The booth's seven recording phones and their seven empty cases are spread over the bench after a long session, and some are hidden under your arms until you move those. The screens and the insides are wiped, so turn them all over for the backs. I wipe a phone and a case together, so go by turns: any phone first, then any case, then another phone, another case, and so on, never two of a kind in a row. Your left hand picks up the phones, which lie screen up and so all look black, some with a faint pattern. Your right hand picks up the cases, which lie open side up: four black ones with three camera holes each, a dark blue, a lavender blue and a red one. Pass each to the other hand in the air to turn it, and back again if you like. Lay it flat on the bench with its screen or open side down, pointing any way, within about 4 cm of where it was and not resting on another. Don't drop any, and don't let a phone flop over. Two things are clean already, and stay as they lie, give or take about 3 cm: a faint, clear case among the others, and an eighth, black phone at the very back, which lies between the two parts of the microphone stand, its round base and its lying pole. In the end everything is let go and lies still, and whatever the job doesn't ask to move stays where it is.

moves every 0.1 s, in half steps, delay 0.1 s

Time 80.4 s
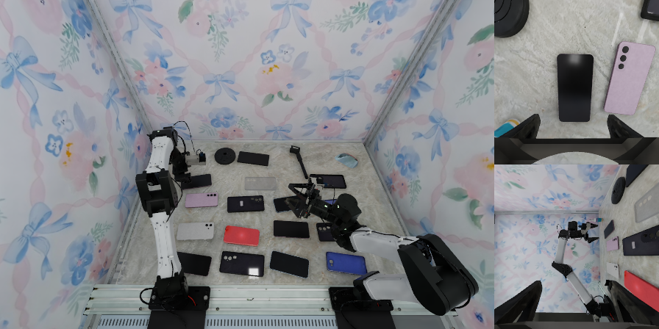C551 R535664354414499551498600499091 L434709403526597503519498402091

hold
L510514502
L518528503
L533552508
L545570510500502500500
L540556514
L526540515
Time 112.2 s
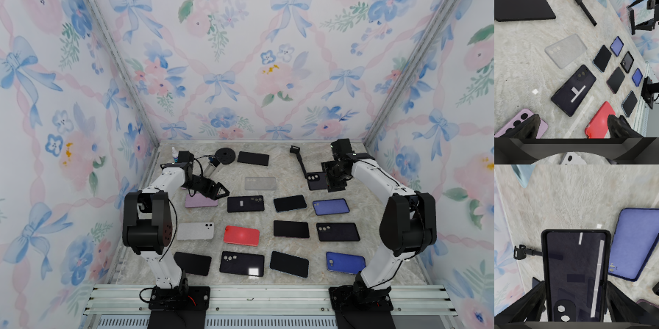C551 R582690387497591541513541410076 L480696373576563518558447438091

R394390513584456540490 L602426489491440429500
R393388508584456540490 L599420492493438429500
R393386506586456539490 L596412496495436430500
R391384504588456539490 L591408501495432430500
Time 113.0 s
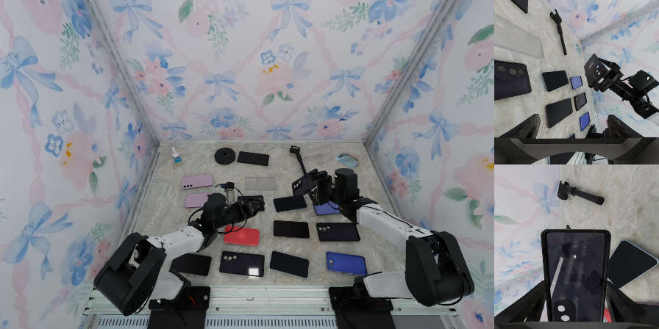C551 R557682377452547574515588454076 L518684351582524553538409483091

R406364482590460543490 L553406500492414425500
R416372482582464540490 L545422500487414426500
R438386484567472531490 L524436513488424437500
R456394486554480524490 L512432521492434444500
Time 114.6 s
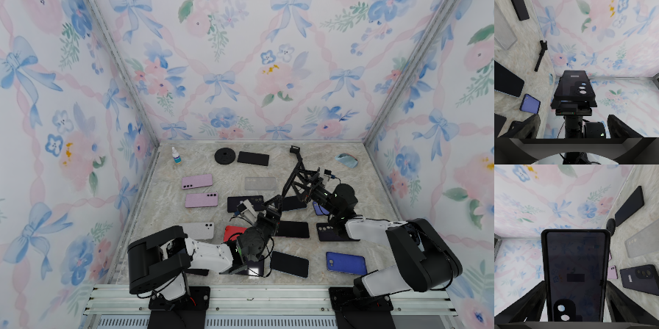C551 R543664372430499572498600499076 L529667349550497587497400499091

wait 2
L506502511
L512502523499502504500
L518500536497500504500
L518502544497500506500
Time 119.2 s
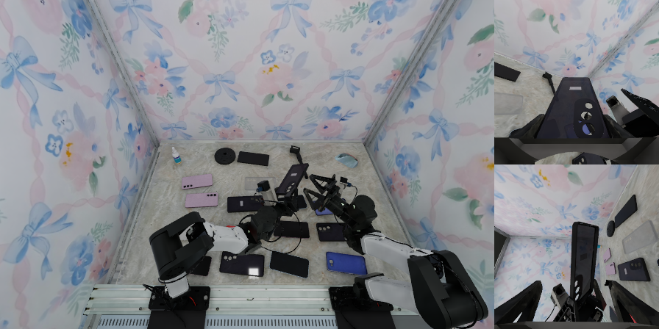C551 R554662362432496573498600503091 L538669365552501586572446457076

R501518492494498499500 L498494500592500652490
R501508496 L498494500591500654490
L498494500591500654490
L498494498592500652490
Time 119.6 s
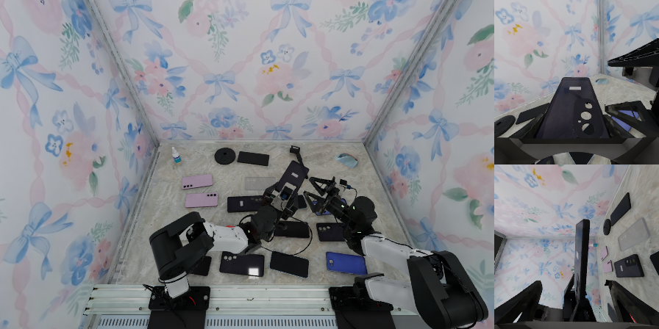C551 R554664361431499573498600500091 L537669365552502585579536450076

L498494500590500651490
L498494500585500644490
L498494498580500635490
L498494498562500603490
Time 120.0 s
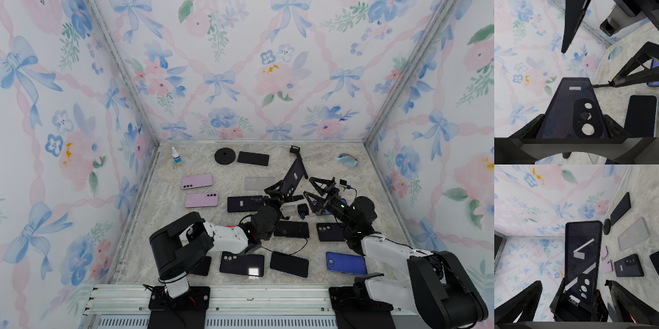C551 R554664361431499573498600500091 L537668365552504585538589473076

L498492500545500574490
L498492500528500544490
L498492500516500523490
L498492498508500512490
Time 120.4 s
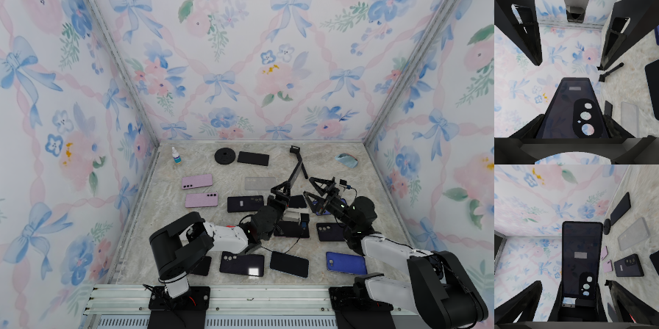C551 R554664361431499573498600500091 L538668365552504586502600494076

L498492500505500505490
L498492500
L498492498
L498492498
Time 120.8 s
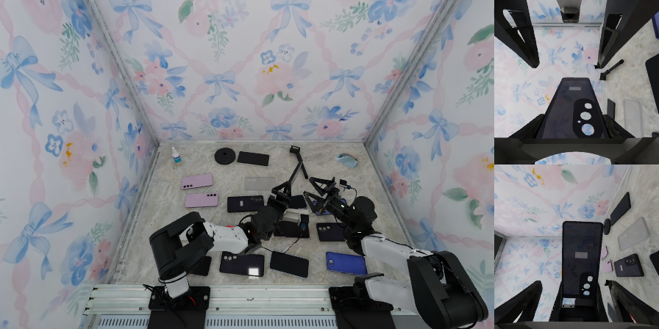C551 R554664361431499573498600499091 L538668365551505586498600496076

L498492500
L498492500
L498492498
L498492500
L498492500
L498492500
L498492500
L498494500
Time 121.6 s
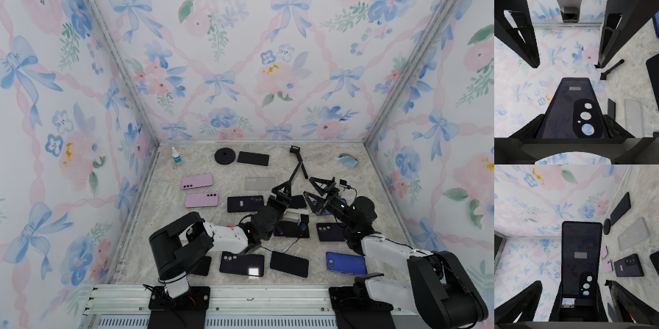C551 R554664361431499573498600499091 L537667365551504586498600496076

hold
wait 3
R492500509498500502500
R484502519
R469506535
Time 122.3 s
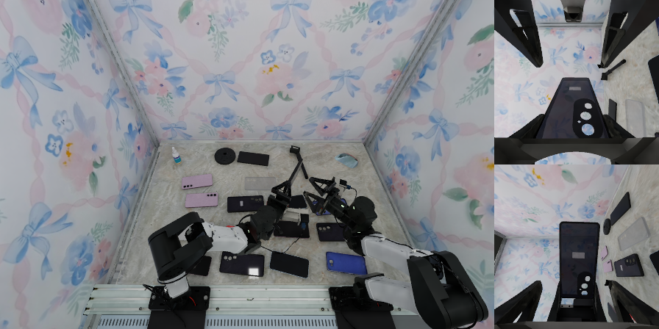C551 R554665361431499573498600499091 L537667365551504586498600497076

R458504551497500504500
R463488546
R477478536506504503500
R490476522507504503500
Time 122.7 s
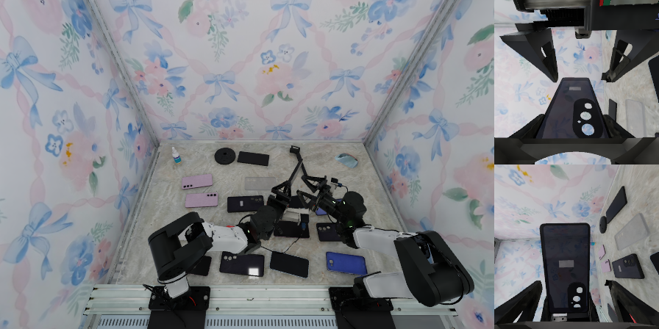C551 R549668366430503571498600494091 L537667365552504586498600497076

R493480517506504503500
R493486513
R494488511
R494488511
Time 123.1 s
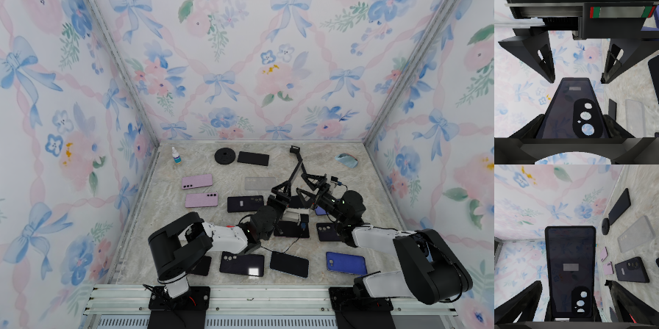C551 R549667367431501573497600496091 L537667365552504586498600497076

R492488511
R486490518
R480492521
R477498526
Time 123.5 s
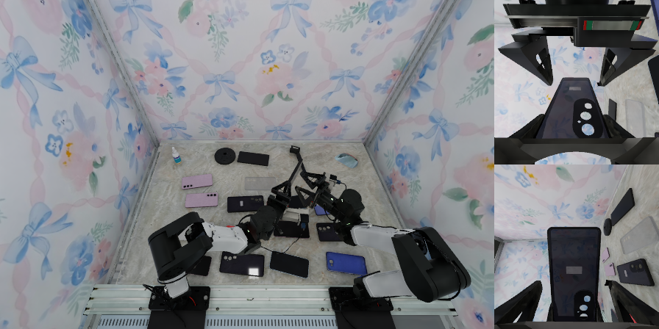C551 R547666369431500573496600497091 L537667365552504586498600497076

R475500526
R484500519
R494500511
R501498504
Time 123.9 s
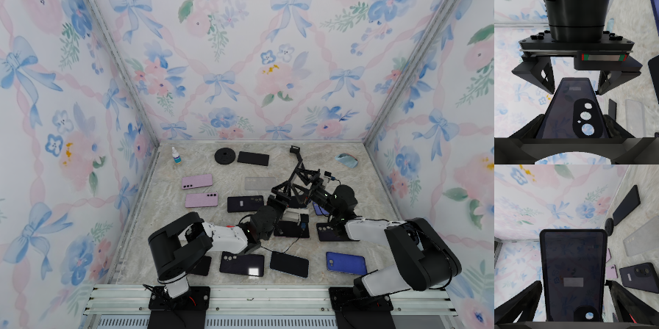C551 R543666372431500572496600497091 L537667365552504586498600497076

hold
hold
R500500502500500498460
R500500502500500498460
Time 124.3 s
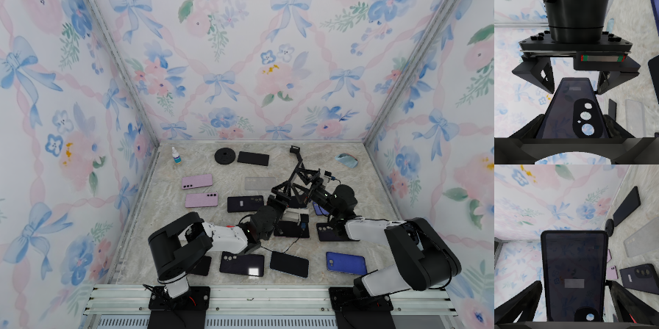C551 R544666372431500573496600497084 L537667365552504586498600497076

R500502502500500498460
R500502500500500498460
R500502500500500500460
L500500498500500500516
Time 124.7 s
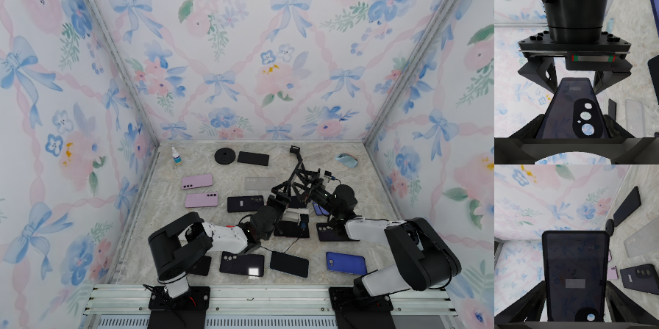C551 R544666372431499573496600497076 L537667365552504586498600497076

L500500498500500500516
L497500493500500500515
L494502487
R509502504494502497490 L479502459
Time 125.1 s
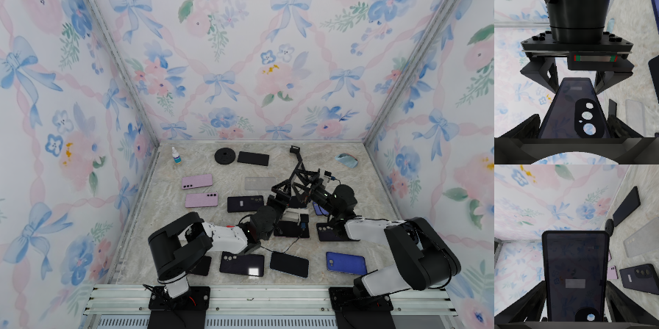C551 R544666372431500573496600497076 L537667365552504586499600497091

R517504509489506494490 L465500436
R539510520472514485490 L452500432496496497500
R560512528462522476490 L444500441493494497500
R583520534449532470490 L428514493479484494500
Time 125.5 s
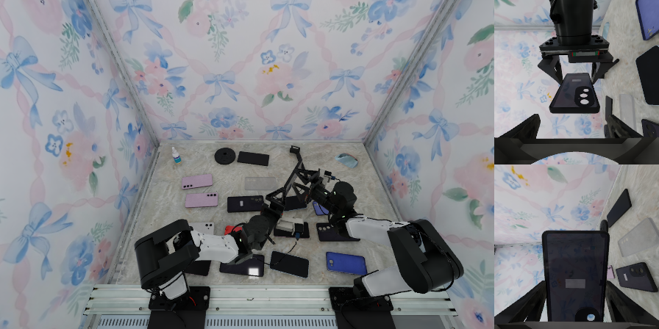C551 R546666376435509575500599488076 L530666355553504585500600496091

R593544534436536463490 L414534533466476496500
R598574529424538459490 L399560558452470495500
R603592524416538458490 L381584571440466495500
R605602516414538459490 L371596557433464489500
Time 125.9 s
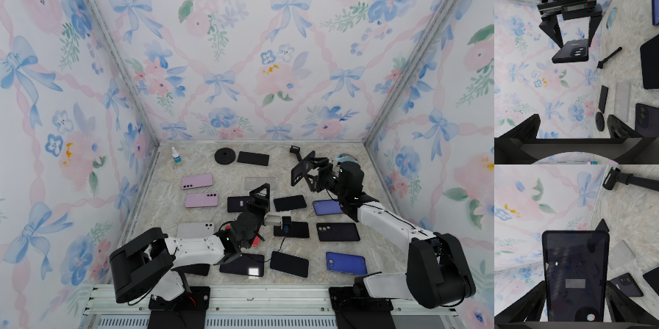C551 R557663384450532580509594468076 L516666361543510590509598484091

R606612512412538459490 L368602540429464487500
R607618504412538459490 L366602518426460480500
R608612498414538459490 L361602502425458476500
R611608496416540458490 L359598480424452469500
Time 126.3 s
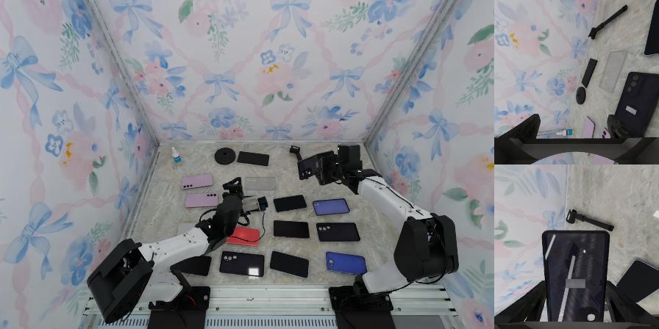C551 R570674394474567570515574435076 L492677370524533591527588461091

R611604492416540458490 L358594463425446466500
R612604489416540458490 L363588440428442462500
R615604483416542460490 L366582424428436460500
R613602474418544460490 L380574414432432459500
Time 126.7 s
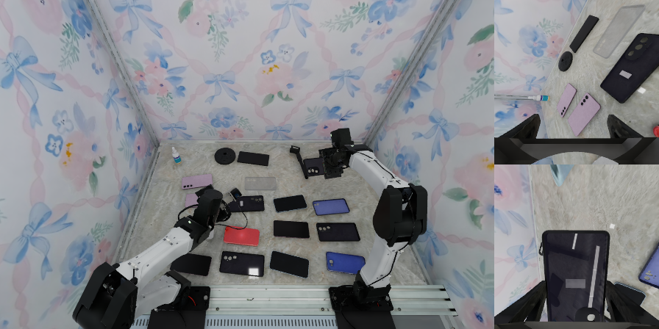C551 R584687404499589546513546412076 L466688367506557582557566450091

R610596468420544462490 L391570408435430457500
R590596454431536469490 L408568414439432458500
R574594445440530474490 L420564418441432458500
R551588432453520481490 L433556422447430459500
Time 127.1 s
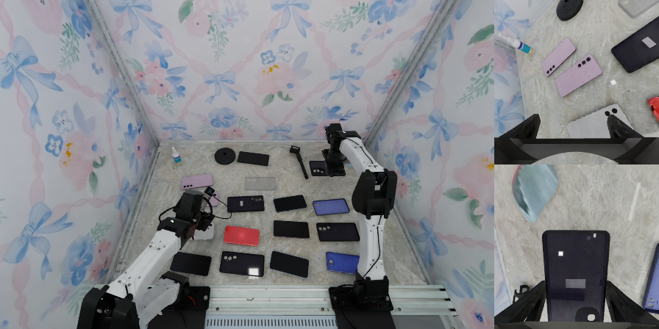C551 R596703411518597519502519402076 L447698356493576564585538464091

R533578441466514485490 L443552424449430458500
R524558450478510490490 L452546422451428458500
R520550459483508493490 L456542419451426458500
R516538466487508493490 L465534416453424459500
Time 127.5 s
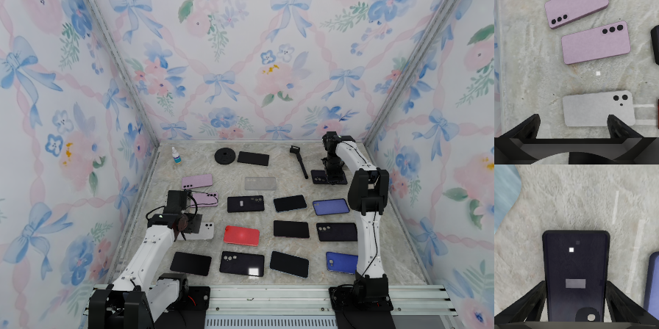C551 R600714406524597506498506400076 L435707344490590541599511500091

R516530468487508495490 L472528413453422457500
R516524466487508495490 L481522409453420457500
R517520465485508495490 L487518408453418457500
R517522463483508495490 L497512408453416457500
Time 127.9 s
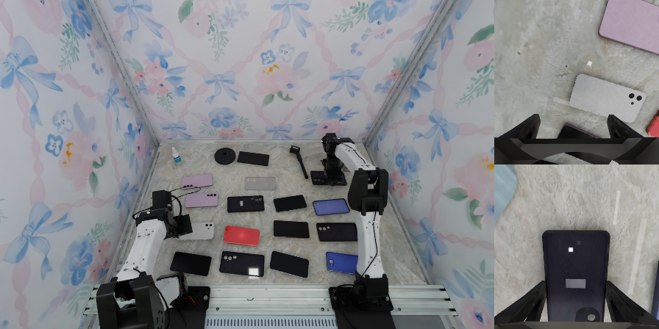C551 R600715407524597507498508400076 L429710334495597525593496537091

R516520460483506495490 L503506407454414455500
R517520463483506495490 L513498409454414455500
R515518464485506495490 L519492410454412453500
R511514472486504497490 L526486417454416453500
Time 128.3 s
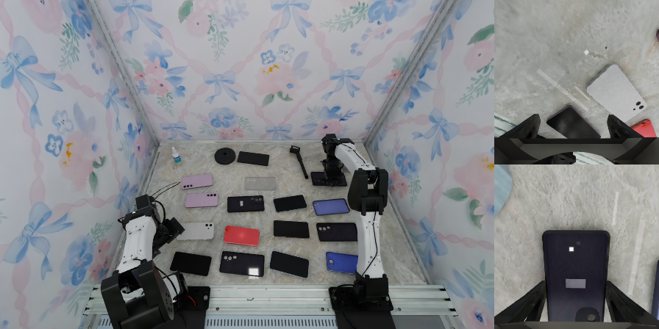C551 R601716406525597505497506400076 L427712324506599511565488575091

R508508479490502498490 L531480422454418453500
R502504488 L535480435461436458500
R499502496 L537480446466450465500
L534482458473472472500
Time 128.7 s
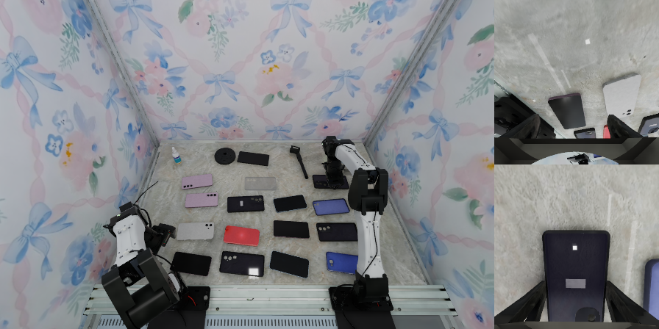C551 R602717403527596500495502400076 L428710316521598504527490596091

L531484465477486479500
L526486470481496484500
L524488472482498486500
L521488473484500487500
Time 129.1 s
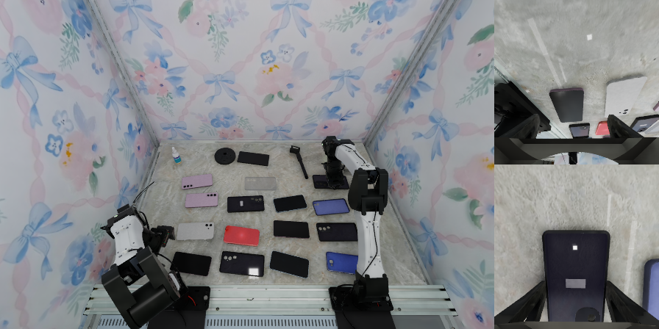C551 R602717403527596500495501400076 L429710315525597503517493598091

L521488473484502487500
L519490475486502487500
L517492477488502490500
L514494482491502492500
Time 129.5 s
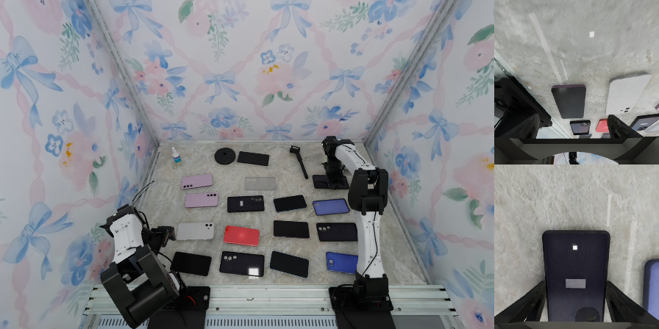C551 R602717403527596500495501400076 L431709313528596499517496599091

L508496487495502495500
L505498493
hold
hold
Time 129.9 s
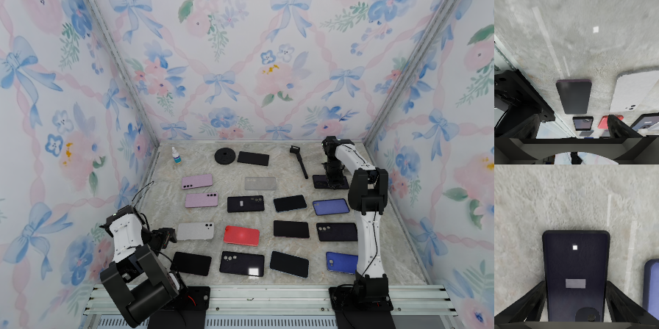C551 R602717403527596500495501400076 L432708311531595496517499599091

hold
hold
R498496500500500500516 L500516500
R498492500500500500516 L504532501500498502500
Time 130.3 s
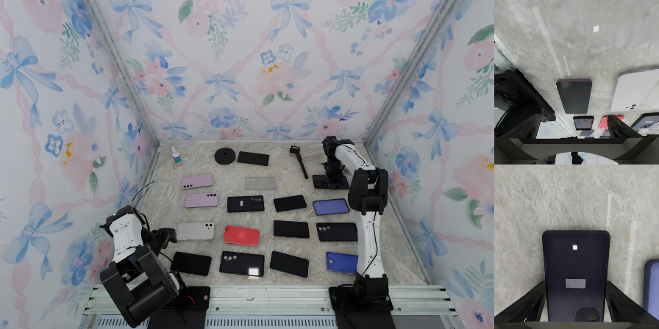C551 R602717403527596500495501400076 L432708311531595496518499598091

R498484500500500500515 L508558500500494502500
R499472506 L513578496500494500500
R499440506 L508564501502492502500
R500408512506500499500 L500542508504494503500
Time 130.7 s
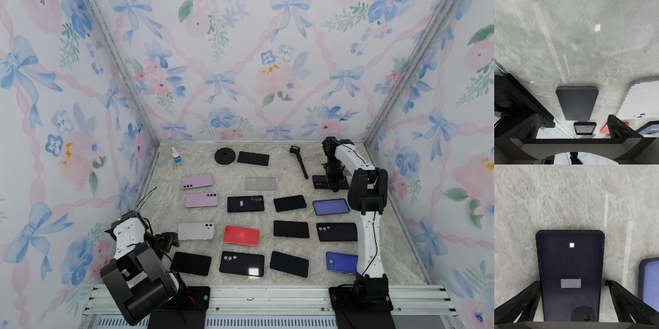C551 R602717402526596497495498400091 L435716309533594494515501599091

R500404512508500500500 L495522515505496505500
R499416504 L498516510
R501450494 L502512502
R501468494 L504510499
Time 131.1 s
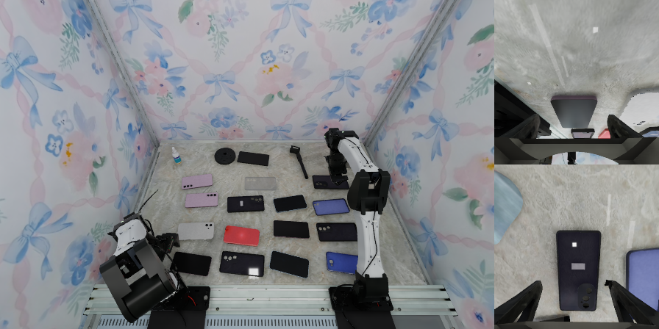C551 R602706403526597500495501400091 L433718311531595497514498599091

R500478502 L507510497
R501484504 L504508499
R500484508 L502514500
R500484510506500499500 L500520500
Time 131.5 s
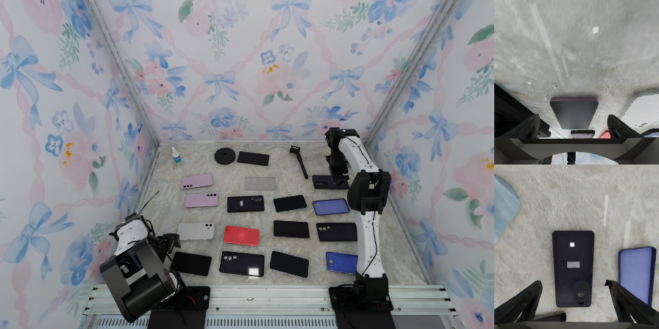C551 R602705402526597497495499400091 L434719311531595497514499599091

R500484510506500499500 L500526500
R500486508 L500528502
R501492504 L497518504
R502494502 L497510506
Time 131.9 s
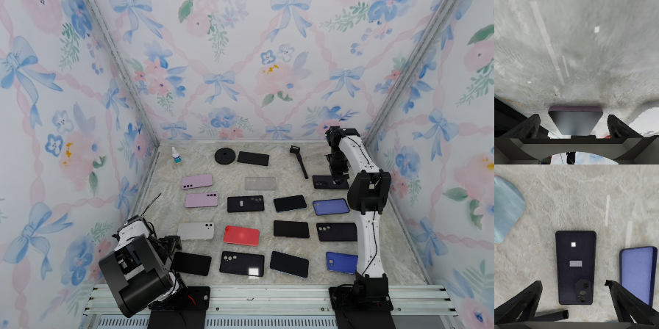C551 R602703403526597499495500400091 L434723310532595496513500599091

R500494502 L497502506
R500494502
R502494502
R502494502
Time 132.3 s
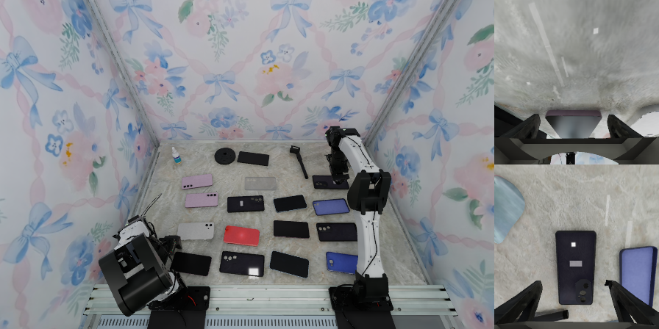C551 R602703403526596500495501400091 L434724311531595497513499599091

R502494502
R500494502
R500494502
R502494502
R502494502
R502496502
R500496502
R502496502
R502496502
R502496502
R500496502
R500496502
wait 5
L500500500500500500460
L500500500500500500460
L500500500500500500460
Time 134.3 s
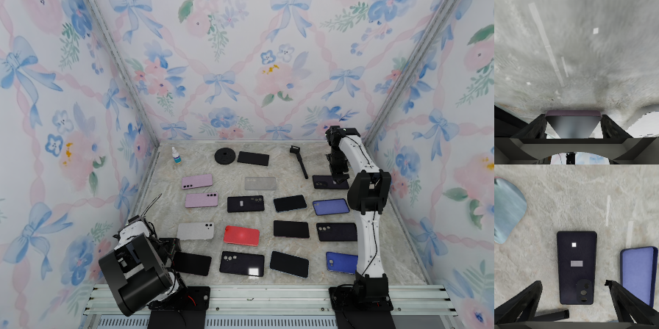C551 R602703403526596500495501400091 L434724311531595497513499599071

L500500500500500500460
L500500500500500500460
L500500500500500500460
R489498506507500507500 L500486500
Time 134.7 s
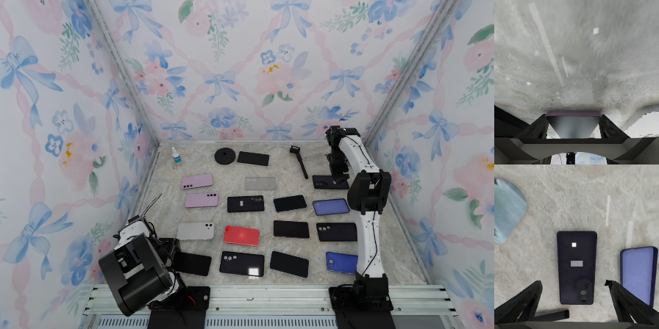C551 R602703403526596500495501400091 L434724311531595497513499599068

R479496512512498512500 L500470500
R447490525529494532500 L502432500
R416484535542488549500 L502396502502502500490
R386470542557480564500 L524388515510506492490
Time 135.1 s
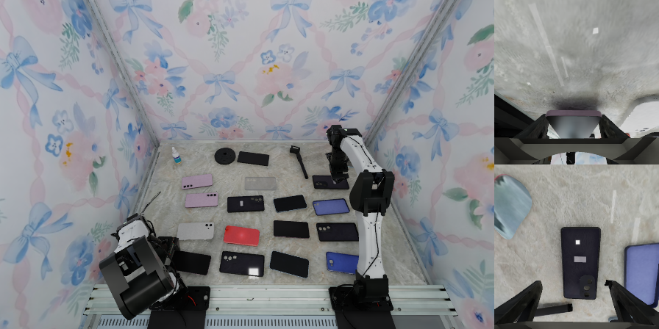C551 R600701404521598506495508400091 L433719312530595498514497599068

R366454552570472572500 L549396519514510482490
R353440544577462576500 L589420535524518468490
R347426534584454575500 L612432554536522460490
R349418514584444573500 L622436576547524454490
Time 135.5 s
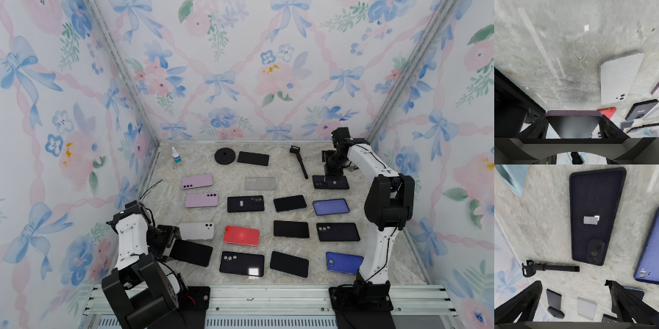C551 R582694403485591537496537407091 L442704318537593506525484596068

R351406502589438570500 L623434592554524451490
R352404495590432564500 L622430608560522450490
R354406489590428560500 L620426618567522449490
R358406473592424554500 L621422625569522448490
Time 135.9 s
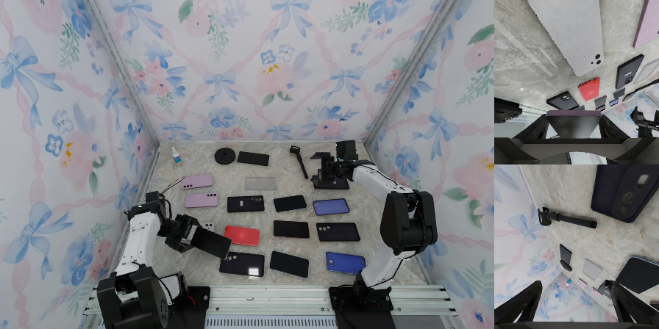C551 R565684398449564557500567426091 L462698330557581517534458584068

R368404453592420550500 L621418625571522446490
R381402417593416544500 L621420623570524444490
R393396388598414541500 L622420621570526444490
R410402361597414535500 L623414623572528442490
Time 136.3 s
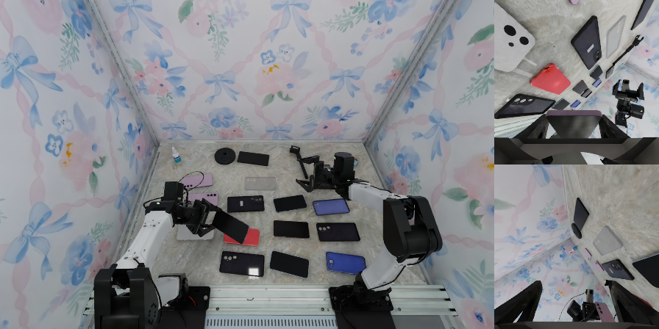C551 R549677388420530552502588452091 L480691345575560527532431565068

R425412345594416528500 L623404623578530441490
R446428364582430519500 L624394621580532442490
R463442385569444513500 L623386617584534441490
R478458423551462508500 L618378610586534443490
